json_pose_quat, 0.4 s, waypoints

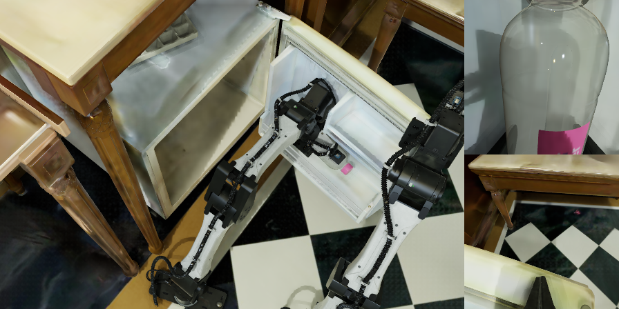R 408 -254 467, 84 -20 -50, -21 -98 2, 0. L 480 -37 147, 30 -32 -90, -81 41 -42, 56. Camera -199 -26 1325, 43 15 -89, 33 -94 0
{"right": {"position": [0.408, -0.254, 0.467], "rotation": [0.064, 0.862, -0.087, 0.495], "gripper": 0.000}, "left": {"position": [0.480, -0.037, 0.147], "rotation": [0.052, -0.495, 0.839, -0.219], "gripper": 0.056}}

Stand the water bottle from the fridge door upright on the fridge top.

{"right": {"position": [0.403, -0.250, 0.438], "rotation": [0.056, 0.883, -0.086, 0.458]}, "left": {"position": [0.475, -0.034, 0.167], "rotation": [0.057, -0.494, 0.838, -0.224], "gripper": 0.016}}
